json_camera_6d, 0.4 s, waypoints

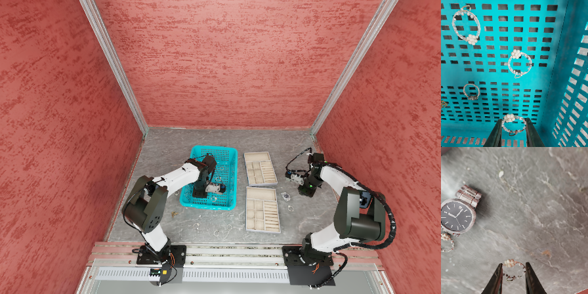R 411 223 891, -1 56 83, 58 -67 46, 26. L -89 232 882, 1 61 79, -6 79 -61, 26. Camera 880, 0 -63 -77
{"right": {"position": [0.411, 0.223, 0.891], "rotation": [-0.811, -0.486, 0.326, 0.585, -0.668, 0.461], "gripper": 0.026}, "left": {"position": [-0.089, 0.232, 0.882], "rotation": [0.998, 0.042, -0.046, -0.061, 0.791, -0.609], "gripper": 0.026}}

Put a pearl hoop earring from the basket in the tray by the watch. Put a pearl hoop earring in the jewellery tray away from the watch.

{"right": {"position": [0.380, 0.197, 0.871], "rotation": [-0.871, -0.439, 0.220, 0.483, -0.686, 0.545], "gripper": 0.022}, "left": {"position": [-0.040, 0.214, 0.824], "rotation": [0.999, -0.034, 0.000, 0.026, 0.771, -0.637], "gripper": 0.022}}
